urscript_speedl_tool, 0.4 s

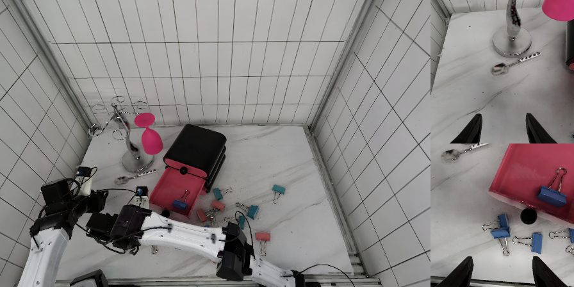R -220 731 288, -7 86 50, 100 6 5, 66. L -412 745 403, 6 66 75, 100 -1 -7, 51. Camera 901, 0 76 65, 100 0 0

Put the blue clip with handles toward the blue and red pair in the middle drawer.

speedl(in_tool([-0.124, -0.023, 0.139, 0.12, 0.22, -0.33]), a=5) # right
rq_move(69) # right
speedl(in_tool([0.000, 0.000, 0.000, 0.00, 0.00, 0.00]), a=5) # left
rq_move(110) # left
